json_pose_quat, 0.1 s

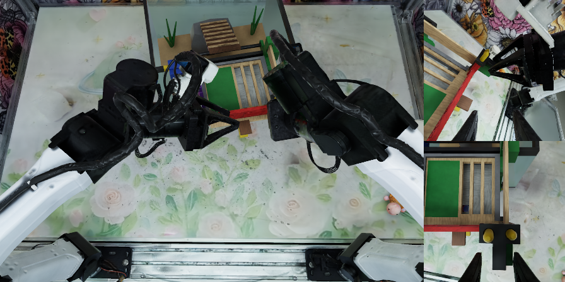R 267 -124 271, 50 9 -86, 18 -98 1, 36. L 240 -13 297, 17 -92 -36, -74 -36 57, 41. Camera -1 3 844, 34 2 -94, 1 -100 -2
{"right": {"position": [0.267, -0.124, 0.271], "rotation": [0.021, -0.961, -0.089, -0.262], "gripper": 0.036}, "left": {"position": [0.240, -0.013, 0.297], "rotation": [0.483, 0.768, -0.296, 0.298], "gripper": 0.041}}

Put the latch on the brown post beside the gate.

{"right": {"position": [0.260, -0.126, 0.284], "rotation": [0.019, -0.960, -0.087, -0.264]}}
